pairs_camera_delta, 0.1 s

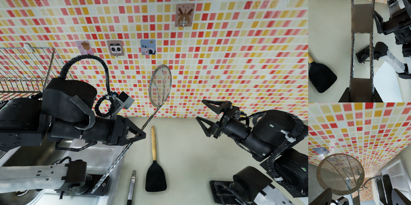R 180 32 399, -62 -47 63, -1 81 59, 80. L -43 97 314, 83 29 47, 55 -31 -78, 26. Camera 565, -3 -73 -68

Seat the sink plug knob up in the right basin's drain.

R: position x=+30 y=+20 z=+30 rotation rx=-10.4 ry=+11.0 rz=-1.9 grip=+1 | L: position x=-43 y=+11 z=+12 rotation rx=+9.6 ry=-0.4 rz=+12.8 grip=-26
